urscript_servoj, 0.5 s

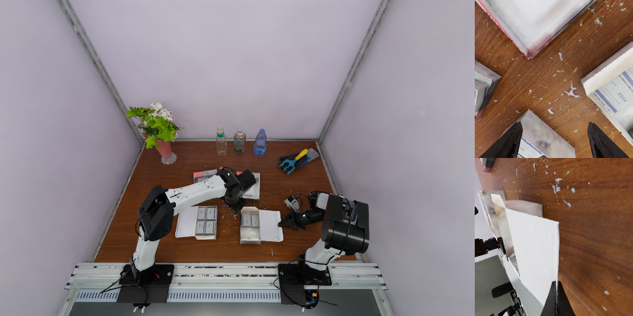R joints -17 94 38 -56 -47 -27, 187 -241 51, -1 77 -64, -2 -64 -76, 1. L joints -55 119 99 -64 -8 -10, 265 -26 97, 18 -1 -98, -69 -72 -11, 64. Camera -120 -47 889, 64 0 -77, 0 -100 0
servoj([-0.2894, 1.6392, 0.6674, -0.9751, -0.8202, -0.4734]) # right
rq_move(252) # right
servoj([-0.9535, 2.0697, 1.7258, -1.1106, -0.1370, -0.1725]) # left
rq_move(76) # left

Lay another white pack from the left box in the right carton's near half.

rq_move(255) # right
servoj([-0.7897, 1.9892, 1.6354, -1.0607, -0.1510, -0.4916]) # left
rq_move(74) # left
